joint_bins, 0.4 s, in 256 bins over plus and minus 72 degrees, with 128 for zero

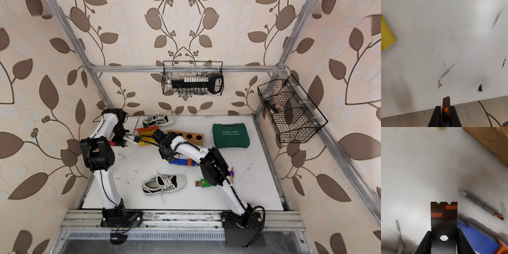R joints 51 133 117 -57 6 22, 337 92 85, 26 16 -95, 48 -88 -2, 29. L joints 6 124 112 -86 -7 102, 382 373 119, -15 11 -98, -98 9 16, 8. Camera -123 -57 912, 63 1 -77, 1 -100 -1

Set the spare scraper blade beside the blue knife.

134 156 168 116 129 132 0 128 127 127 129 129 78 0
